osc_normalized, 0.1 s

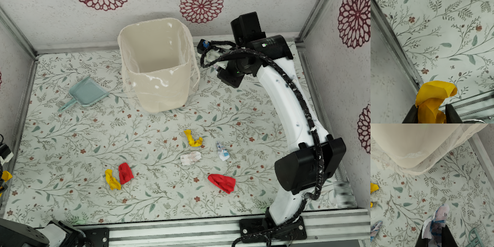R 430 -172 246, 43 26 -86, 82 -51 26, 11. L 154 491 145, 19 5 -98, -46 -88 -14, 29. Camera -38 -37 888, 43 -2 -90, -6 -100 -1

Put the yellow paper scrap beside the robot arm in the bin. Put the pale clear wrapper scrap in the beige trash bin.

[0.022, 0.116, 0.146, 0.109, -0.061, -0.056, 1.00, 0.153, -0.018, 0.072, 0.027, -0.041, 0.004, 1.00]
